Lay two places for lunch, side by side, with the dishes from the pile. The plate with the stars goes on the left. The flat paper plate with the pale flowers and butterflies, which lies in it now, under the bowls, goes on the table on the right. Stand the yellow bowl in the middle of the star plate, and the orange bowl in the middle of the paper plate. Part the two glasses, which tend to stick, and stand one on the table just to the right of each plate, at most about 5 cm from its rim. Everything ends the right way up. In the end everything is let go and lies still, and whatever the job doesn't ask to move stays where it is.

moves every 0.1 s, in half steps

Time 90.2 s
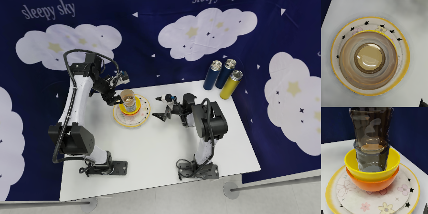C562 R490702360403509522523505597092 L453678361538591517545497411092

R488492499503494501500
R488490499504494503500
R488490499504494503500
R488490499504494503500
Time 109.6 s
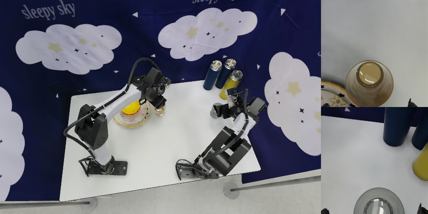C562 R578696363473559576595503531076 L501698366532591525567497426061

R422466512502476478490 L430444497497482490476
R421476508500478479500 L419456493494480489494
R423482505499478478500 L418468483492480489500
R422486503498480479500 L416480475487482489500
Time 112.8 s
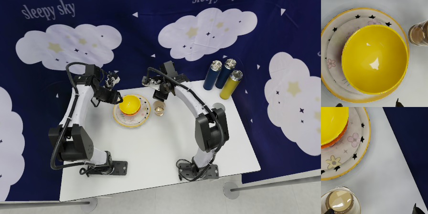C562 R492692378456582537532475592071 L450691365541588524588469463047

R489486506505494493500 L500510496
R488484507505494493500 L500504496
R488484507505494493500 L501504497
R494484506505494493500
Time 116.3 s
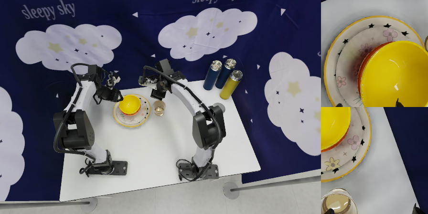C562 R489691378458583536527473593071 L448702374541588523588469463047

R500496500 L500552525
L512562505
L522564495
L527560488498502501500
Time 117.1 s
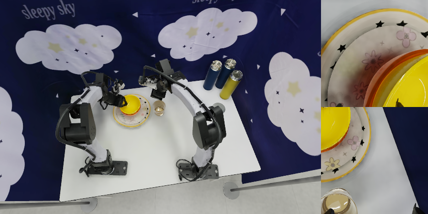C562 R489691378458583537527473592071 L450718375542588522587468462046

L509504500498500501495
L509502500499500503493
L509502500499500503493
L509502500499500503493
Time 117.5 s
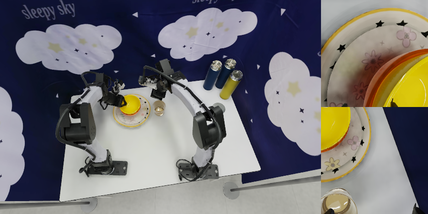C562 R489691378458583537527473592071 L450718375542588522587468462037

L507502501499500503493
L507502501499500503493
L504502500499498503493
L503502501499498503493
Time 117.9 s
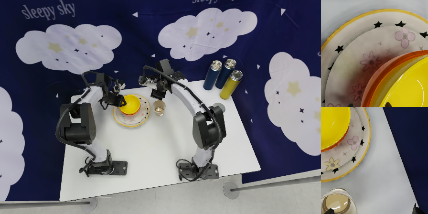C562 R489691378458583537527473592071 L451718375542588522587468462027

L502502499499498503493
L502502499499500503493
L502502499499500503493
L502500499499500503493
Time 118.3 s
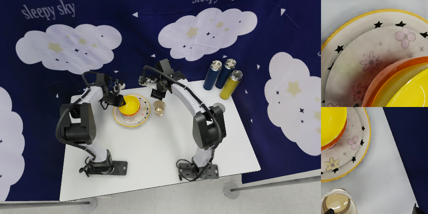C562 R489691378458583537527473592071 L451718375542588522587468463016

L502500499499500503494
L502500499499500503494
L503500501499500503495
L502500499499500503507
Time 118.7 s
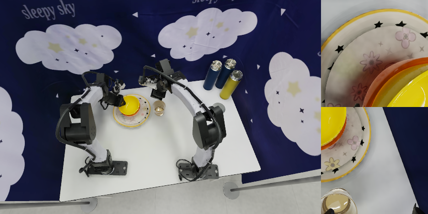C562 R489691378458583537527473592071 L451718375542588522587468463015

L498500501
L494500501501498502500
L494500501
L496500500
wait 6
L501476506
L506452511505502502500
L505422513507500501500
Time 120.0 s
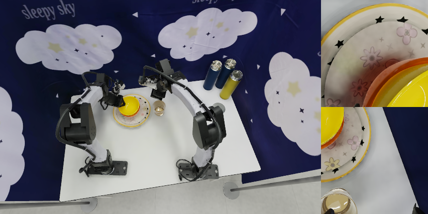C562 R489691378458583537527473592071 L450718374541589520588468464015

L505392522512502501500
L507386530520502499500
L488386529521498498500
L467394515517494498500
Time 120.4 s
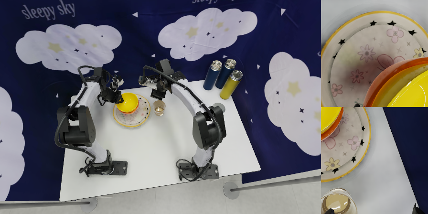C562 R489691378458583537527473592071 L450708374539590519588469465015

L465410512516494496500
R498502501 L445422511519490497500
R496504502 L434432504519490497500
R495506503 L421436497517488498500
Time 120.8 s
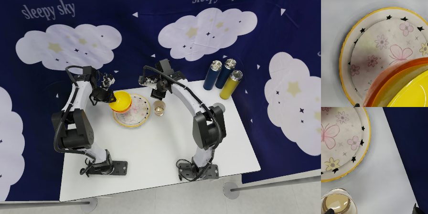C562 R489691378458583537527473592071 L439702372537590522591469474015

R495506503 L445440502519494497500
R478512510501494497495 L446440504520496499500
R461518516502490495495 L442438502519494497500
R448528521501488493493 L427436498519490497500
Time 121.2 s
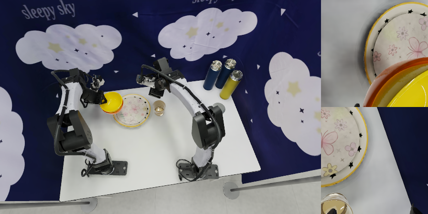C562 R487688379457582538525470592066 L429701369535591524593470480015

R461542516495490491493 L446438504520494499500
R455554522494488489493 L446442504520496499500
R443552528496486488493 L440444498517494498500
R427558530496480488493 L423446496517490498500
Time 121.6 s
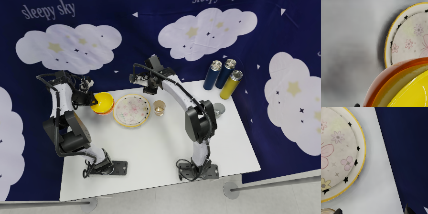C562 R478690384457582537518468593056 L418698366533591527594470487015

R446558518493484488493 L445452502517494498500
R449558518495484487493 L446458504514496497500
R443554524498484488493 L441464500513494495500
R427558530498480488493 L421466497513490495500
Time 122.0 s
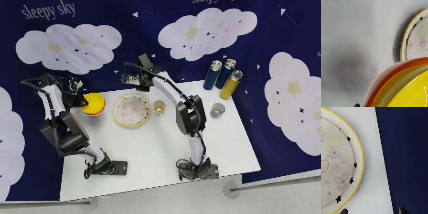C562 R466694388457584534507466594044 L405696363530590531595470495015

R446562518495484487495 L442470502512494496500
R449568518495486487500 L472470511512500498500
R447568524496484488500 L493470517512504498500
R438568529498484488500 L498470517512504498500
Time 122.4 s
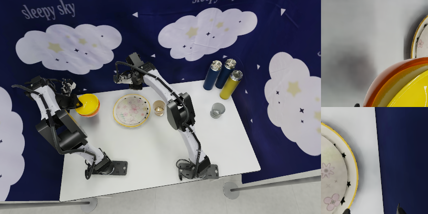C562 R456697392457585531499465594041 L399695362529590531595470498015

R454570516496486488500 L499470519512504498500
R470576512494490489500 L498472517512502496500
R484576508494494492500 L498472517512502496500
R490576510494498494500 L499472519512502496500
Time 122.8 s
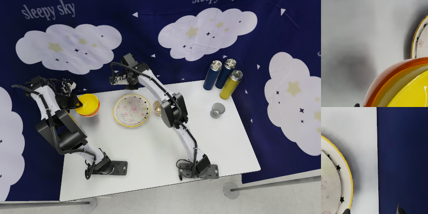C562 R451702395457585530493464593041 L399695362529590531595470498015

R490578507494498494500 L499472519512502496500
R493576504494498492500 L498472517512502496500
R496578500491498491500 L498472517512502496500
R494578501491498491500 L498472517512502496500
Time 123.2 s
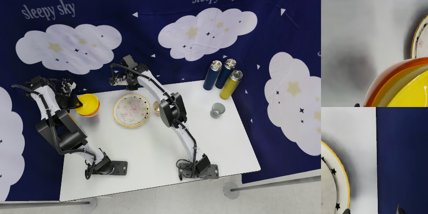C562 R450706396458586530493464593041 L399695362529590531595470498015

R492572502492498493500 L499472519512502496500
R492566502494498494500 L499472519512502498500
R492560502495498496500 L499478514512502496500
R495556498494498494500 L499482512510502497500
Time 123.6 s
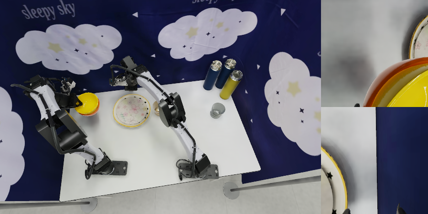C562 R449708397457585530493464593041 L399694362530590533595470497015

R497558495492498493500 L498482510508502498500
R500558496492498493500 L498482510508502498500
R500556496492498493500 L497482511508500498500
R500552496493498495500 L497482511508500498500
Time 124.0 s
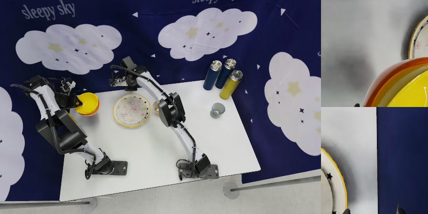C562 R449709397458585530493464593041 L399694363530590533595470496015

R500552496493498495500 L497482511508500498500
R500552496492498493500 L497482511508500498500
R501552493492498493500 L498482510508500498500
R499552494493500495500 L497482511508500498500
R501554493492500493500 L498486510506500499500
R502554492492500493500 L499488507
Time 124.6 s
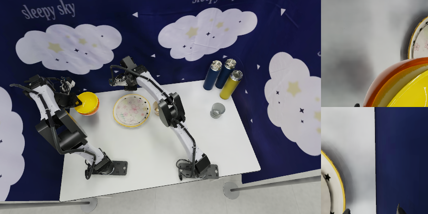C562 R448709398457585531493463593041 L399693363530589534595470496015

R502556492492498493500 L499488507
R502556492492498493500 L499488507
R502556490490498494500 L499488507
R502556490490500494500 L499488507
R502556490490500494500 L499488507
R502556490490498494500 L499488507
R502556492492498493500 L500490504
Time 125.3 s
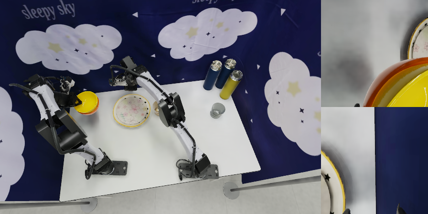C562 R448709398457585531493463593041 L399692364530589535595470496015

R502556490490498494500 L501494502
R502556490490500494500
R502556490490500494500
R504556491490498494500
R503556489492498493500
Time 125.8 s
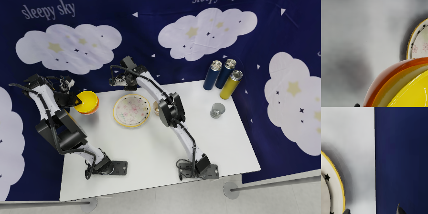C562 R448709398457585531493463592041 L399692364530588536595469495015

R502556490490498494500
R503556489489500492500
R505556488489500492500
R503556489489498492500
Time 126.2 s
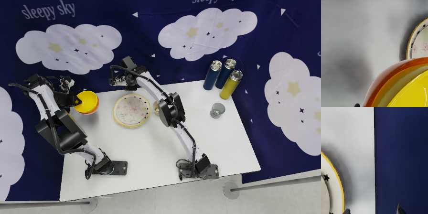C562 R448709398457585531493463592041 L399692364530588536595469495015

R503554489489498492500
R503554489489498492500
R501552493492500493500
R501552493493500495500
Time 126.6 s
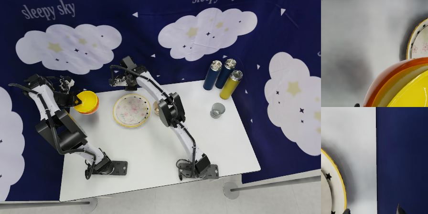C562 R448709398458585530492463593041 L399692364530588536595469495015

R501554493492500493500
R502554492492498493500
R503556489490498494500
R503556489489498492500
R506566486488498490500
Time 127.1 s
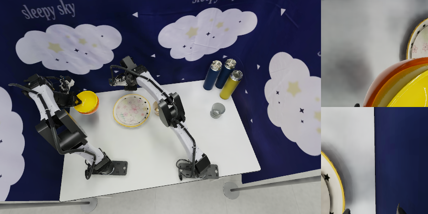C562 R448709398457585531493463592041 L399692364530588536595469495015

R507576480485498490500
R504564486490500494500
R501552493493500495500
R502548492493500495500
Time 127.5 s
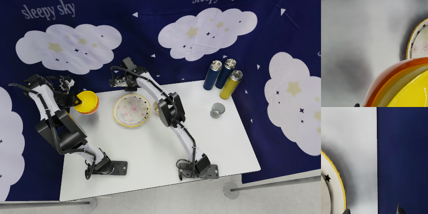C562 R448711398458585530492463593041 L399692364530588536595469495015

R502550492493498495500
R503556489492498493500
R504562486490498494500
R504568486489500492500
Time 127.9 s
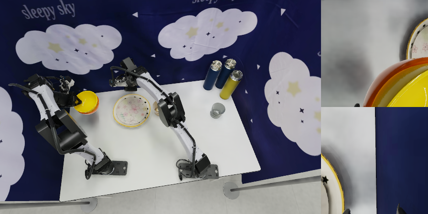C562 R448711398457585531493463592041 L399692364530588536595469495015

R506568486489500492500
R504562486490498494500
R506562486489498492500
R506556486489498492500
